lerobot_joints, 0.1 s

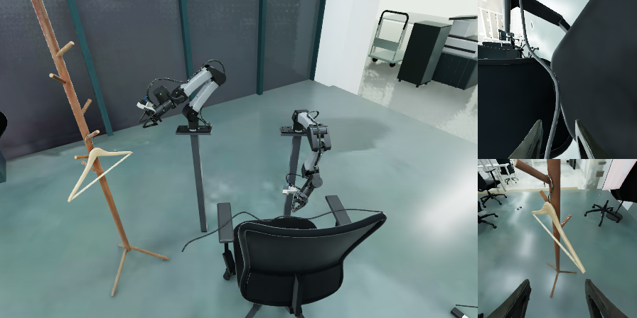R joints -57 43 15 2 -1 1, 160 -549 1019, 51 -74 -44, -83 -56 -3, 64. L joints 8 171 63 64 41 111, 416 260 655, 63 -57 -52, -51 20 -84, 39. Camera 1544 5 1779, -81 -2 -58, -3 100 0
{"right_j1.pos": -57.0, "right_j2.pos": 42.8, "right_j3.pos": 14.6, "right_j4.pos": 2.2, "right_j5.pos": -1.2, "right_j6.pos": 1.2, "right_grip.pos": 69, "left_j1.pos": 8.4, "left_j2.pos": 171.4, "left_j3.pos": 62.9, "left_j4.pos": 64.5, "left_j5.pos": 41.4, "left_j6.pos": 111.5, "left_grip.pos": 42}

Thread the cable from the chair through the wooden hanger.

{"right_j1.pos": -68.2, "right_j2.pos": 56.9, "right_j3.pos": 12.1, "right_j4.pos": 21.3, "right_j5.pos": -23.7, "right_j6.pos": -7.7, "right_grip.pos": 64, "left_j1.pos": 5.2, "left_j2.pos": 174.2, "left_j3.pos": 68.0, "left_j4.pos": 64.6, "left_j5.pos": 36.8, "left_j6.pos": 107.0, "left_grip.pos": 41}
